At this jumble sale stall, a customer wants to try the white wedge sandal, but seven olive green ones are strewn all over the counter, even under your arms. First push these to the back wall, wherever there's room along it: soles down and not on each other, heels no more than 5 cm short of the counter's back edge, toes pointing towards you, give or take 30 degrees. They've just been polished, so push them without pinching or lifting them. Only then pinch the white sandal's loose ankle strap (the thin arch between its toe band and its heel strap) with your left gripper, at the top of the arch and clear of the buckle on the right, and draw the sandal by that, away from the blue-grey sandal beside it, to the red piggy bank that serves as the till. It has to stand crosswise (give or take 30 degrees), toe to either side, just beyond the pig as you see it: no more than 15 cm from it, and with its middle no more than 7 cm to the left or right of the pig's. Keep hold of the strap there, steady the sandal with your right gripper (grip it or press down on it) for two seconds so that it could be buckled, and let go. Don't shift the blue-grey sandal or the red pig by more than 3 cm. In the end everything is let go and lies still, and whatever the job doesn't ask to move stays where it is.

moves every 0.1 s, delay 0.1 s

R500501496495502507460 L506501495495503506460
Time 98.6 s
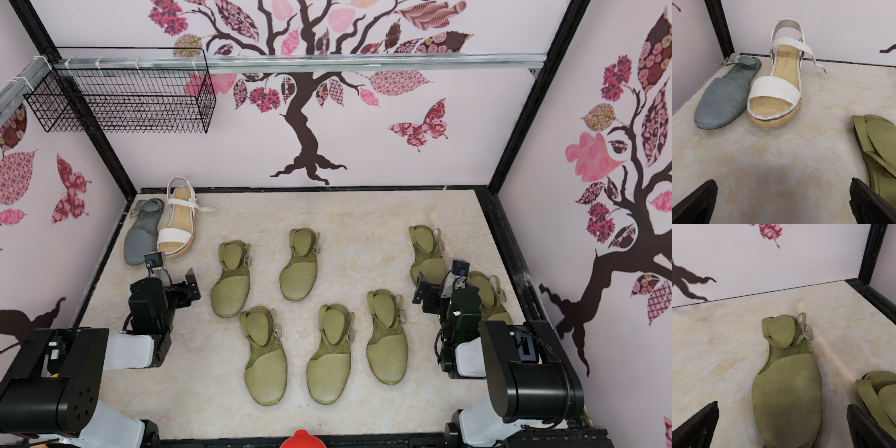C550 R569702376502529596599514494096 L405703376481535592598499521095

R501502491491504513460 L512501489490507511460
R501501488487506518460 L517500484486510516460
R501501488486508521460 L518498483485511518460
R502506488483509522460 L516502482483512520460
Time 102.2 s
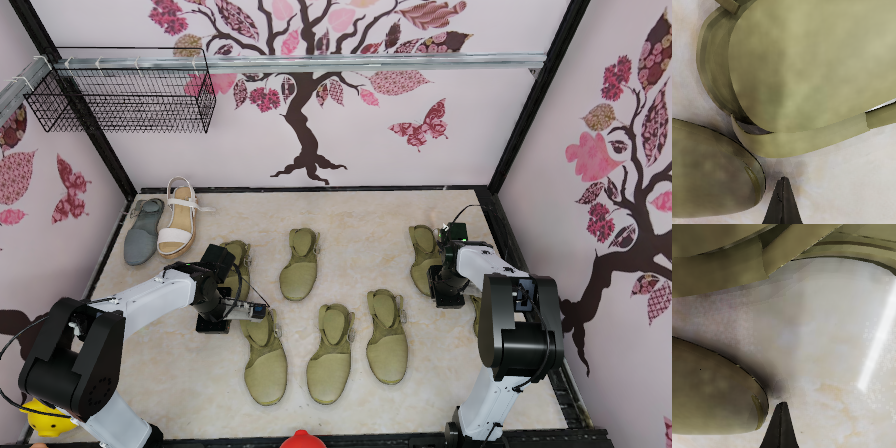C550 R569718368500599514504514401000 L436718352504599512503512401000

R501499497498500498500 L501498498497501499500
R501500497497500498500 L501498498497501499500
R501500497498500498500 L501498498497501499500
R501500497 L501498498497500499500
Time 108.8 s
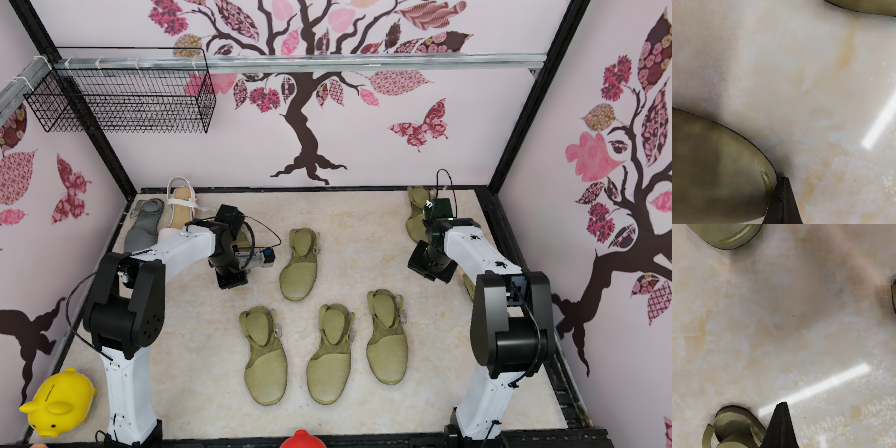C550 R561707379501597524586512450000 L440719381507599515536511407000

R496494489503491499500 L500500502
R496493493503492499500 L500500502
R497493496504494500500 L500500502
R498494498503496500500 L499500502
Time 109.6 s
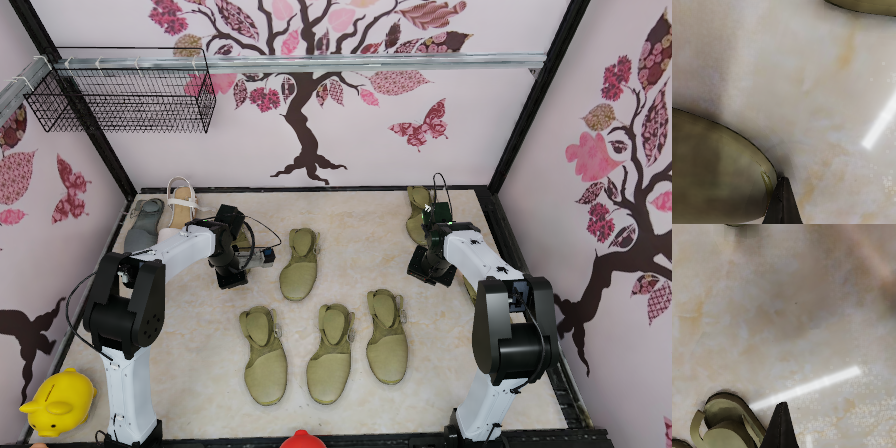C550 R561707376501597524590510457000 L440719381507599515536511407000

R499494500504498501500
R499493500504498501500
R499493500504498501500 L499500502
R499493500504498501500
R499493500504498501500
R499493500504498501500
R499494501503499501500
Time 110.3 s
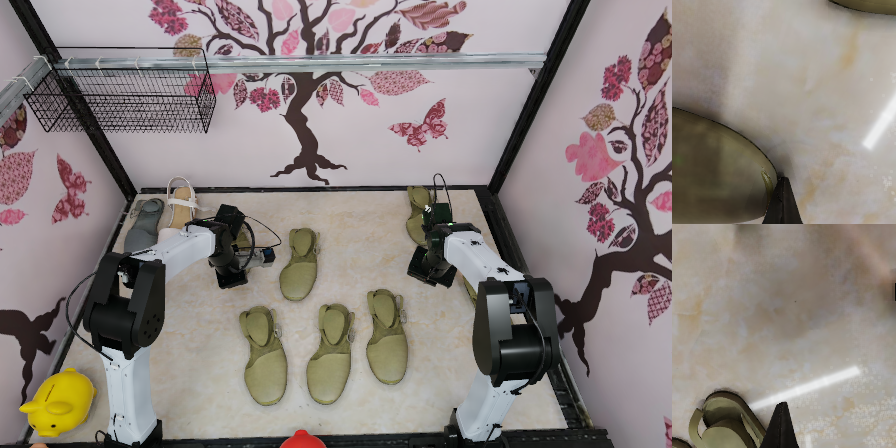C550 R561706376501597524590510457000 L440719382506599515536512407000

R499497502
hold
hold
hold
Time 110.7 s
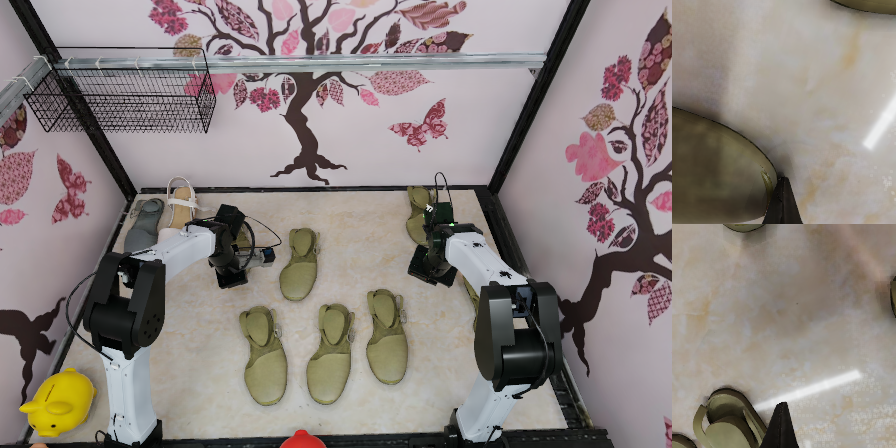C550 R561705376500596527590511458000 L439719382506599516536512407000

hold
hold
hold
hold
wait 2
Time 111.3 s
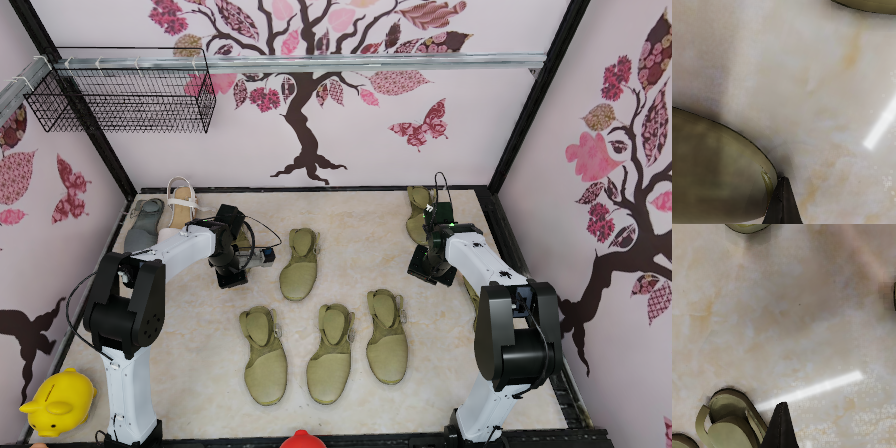C550 R560705376500596527590512459000 L439719382506599516536512407000

R496501488500492498500
R492501476500484496500
R488499467500477495500
R485494467502473494500
R485493469503472494500
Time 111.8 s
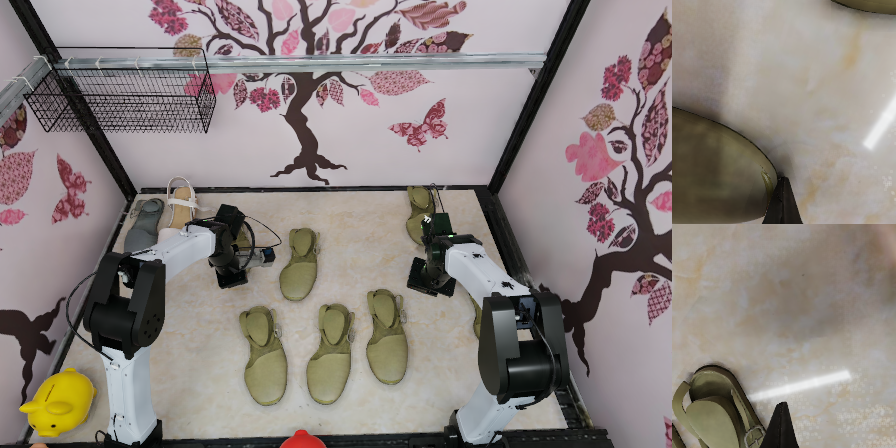C550 R558706368499597525596508472000 L439719382506599516536512407000

R486496467503472494500
R487498467503472494500
R487498467503472494500
R487498468504472494500
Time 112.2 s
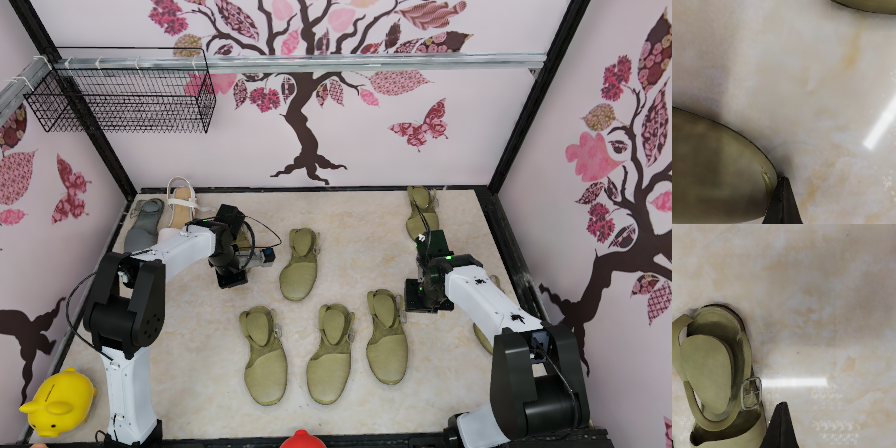C550 R554706357497596527600504499000 L439719382506599516536512407000

R487498468503471494500
R487498467503472494500
R488499467502472494500
R488500464501472494500
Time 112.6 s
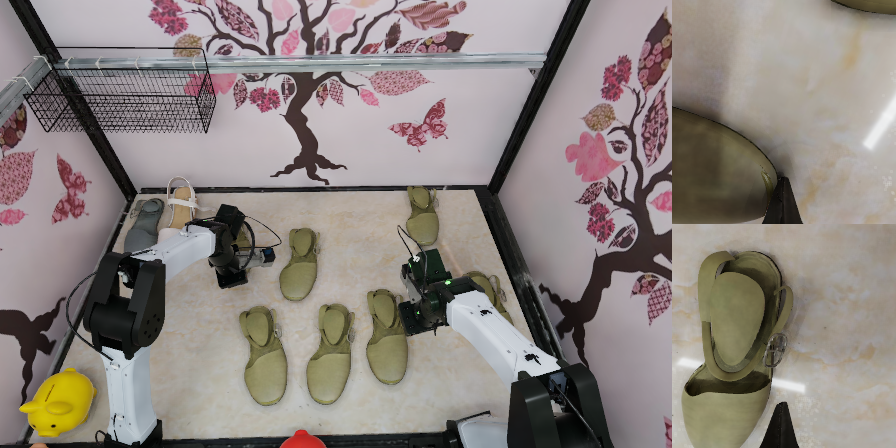C550 R549705346493595530596499528000 L439719382506599516536512407000

R489501462500472494500
R490501461500472494500
R491502461499473494500
R491502461499473494500
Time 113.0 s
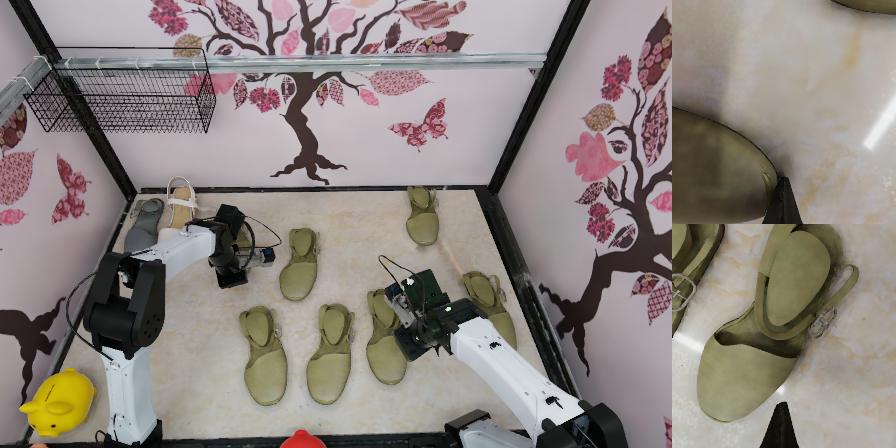C550 R545704336488595530584493554000 L439719382506599516536512407000

R491503460498473494500
R492503460495474493500
R493503461493474492500
R493504461492475491500
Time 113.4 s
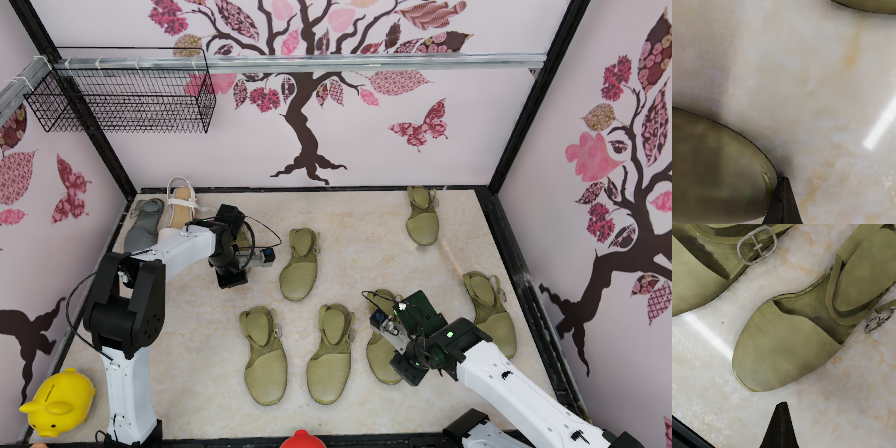C550 R540704324484595527564490576000 L439719382506599516536512407000

R494503461492475491500
R494504462493475491500
R495506464493476491500
R498516474494477490500
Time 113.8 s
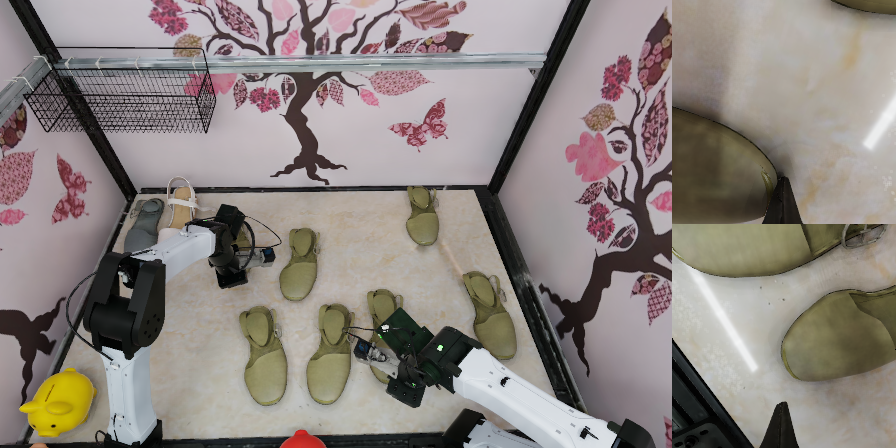C550 R536706313484597516539491592000 L439719382506599516536512407000

R502524484494478489500
R504521492496485491500
R502519500497485493500
R499514506499485495500
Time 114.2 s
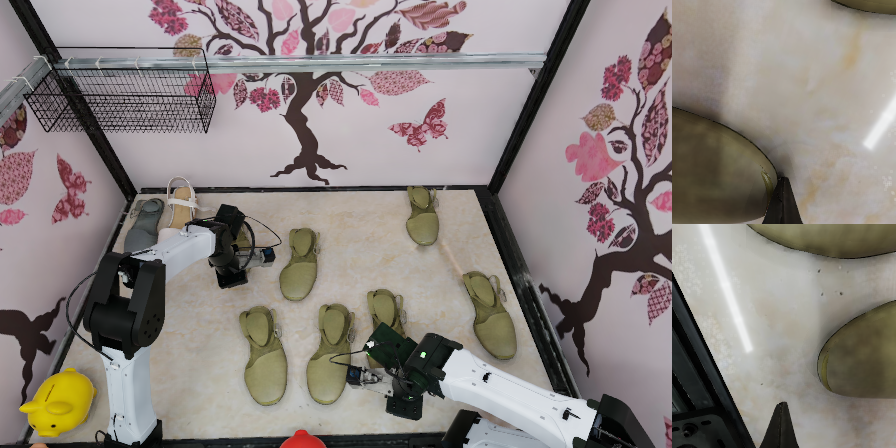C550 R536712308491599507519495598000 L439719382506599516536512407000

R499513509500485496500
R500513508500487496500
R502509505500491497500
R502507505500493498500
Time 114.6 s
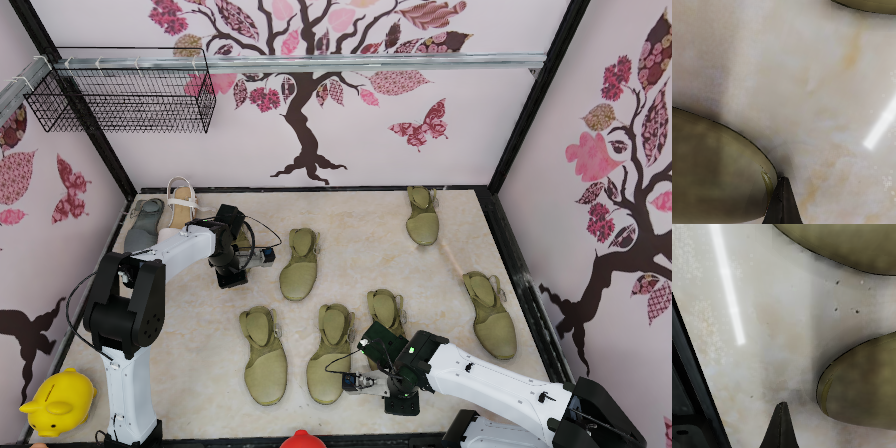C550 R535716309493600506505495600000 L439719382506599516536512407000

R503506506499495498500
R503507506499495497500
R503508505498495496500
R503507504499495497500
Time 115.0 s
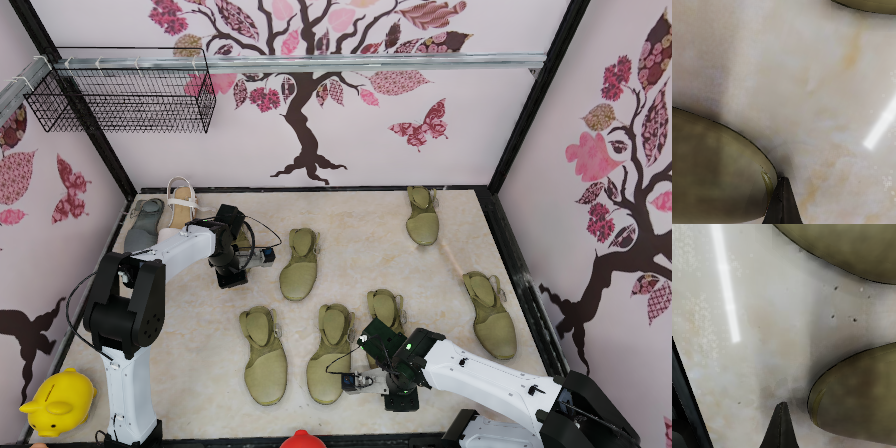C550 R535717312494600506500494600000 L439719382506599516536512407000

R503505503499497497500
R503503502
R504502500
R504502499
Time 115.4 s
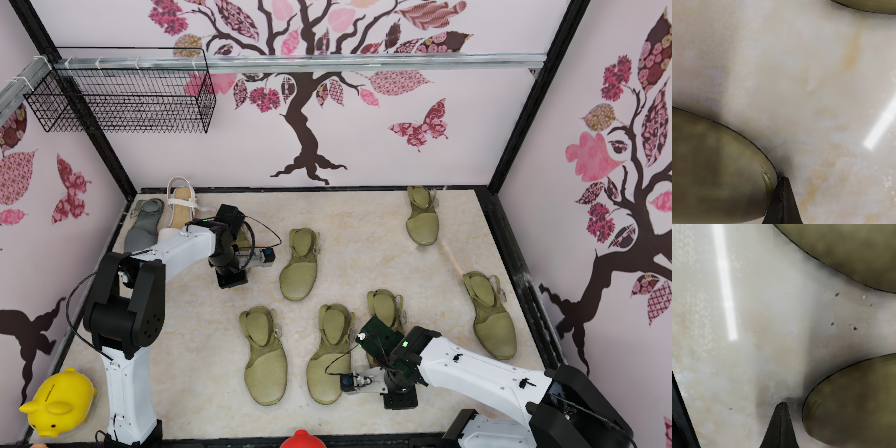C550 R534719313494600505496494600000 L439719382506599516536512407000

R504501499
R505501499
R505501499
R505501499
R505501499
R505501499
R505501499
R504501499
R502500499
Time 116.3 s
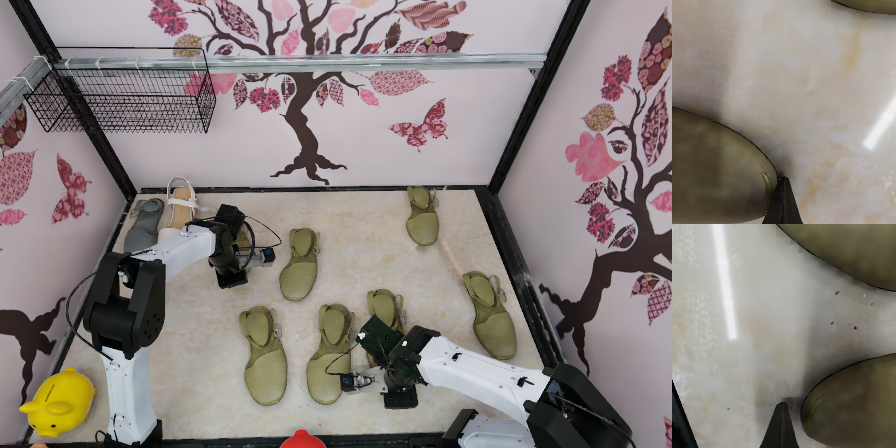C550 R535719313495600505496495600000 L439719382506599516536512407000

hold
hold
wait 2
R498501511500500500500 L493500509501500500500
R495502524501501501500 L486499518503500500500
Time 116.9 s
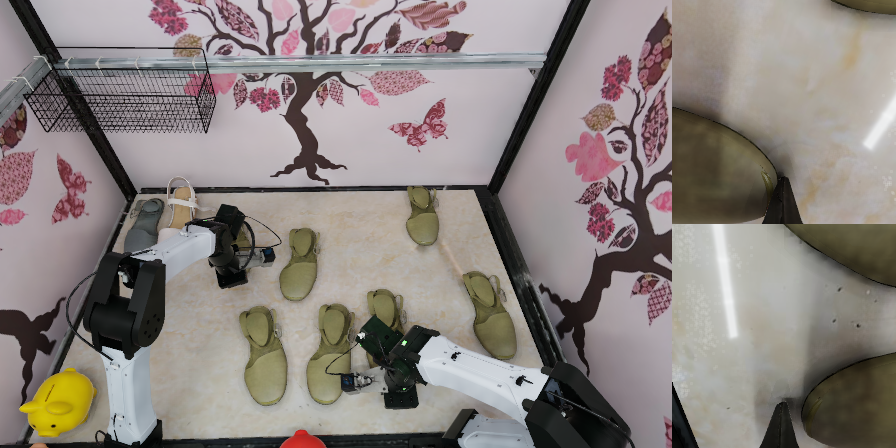C550 R535719313496600504496496600000 L440719382506599516536513407000

R491500538503502502500 L481499527504501501500
R485497547505502504500 L476499532504501501500
R482495552506503505500 L476499535505507502500
R483495553507505505500 L478499535506513504500
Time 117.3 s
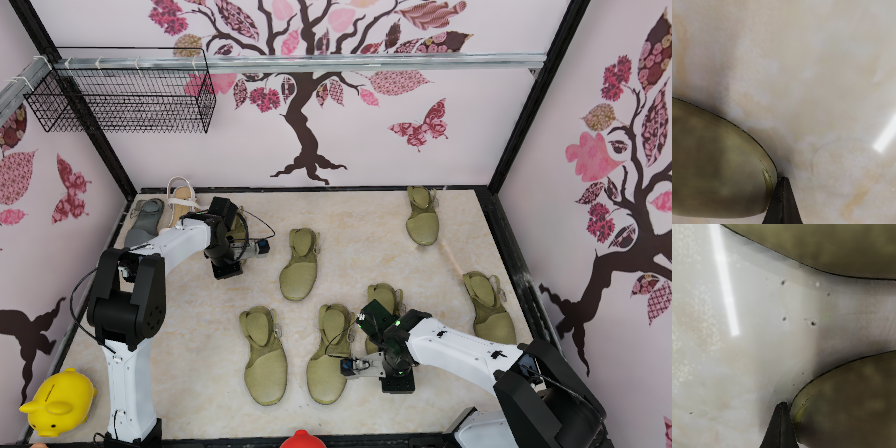C550 R534721324498600503501497600000 L433719393506598521535517408000

R485496552506507505500 L481500533507516505500
R488496551505509504500 L484500533507517505500
R491496551505509503500 L488500531507514505500
R493496551504509503500 L490499529507512504500
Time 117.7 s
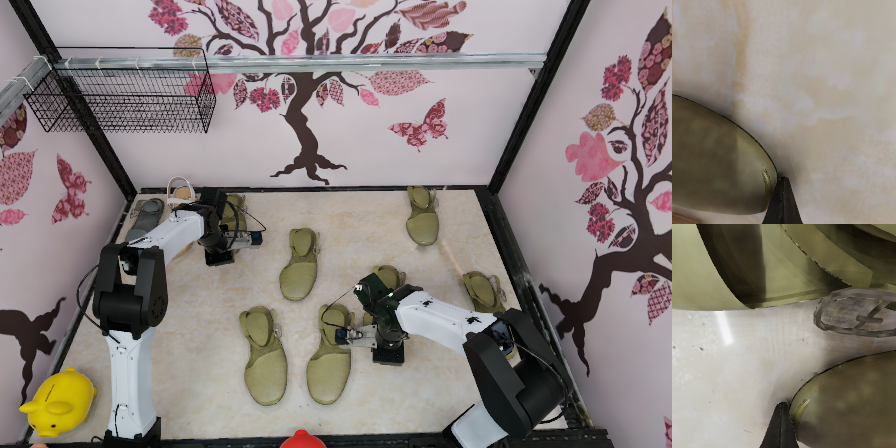C550 R532720338497600506511494599000 L428719403505596526521524405000

R495496536504506503500 L494487514506507502500
R496497521503504502500 L496478502506504501500
R496497508502501502500 L497477497505502500500
R496498505 L497470494505501500500
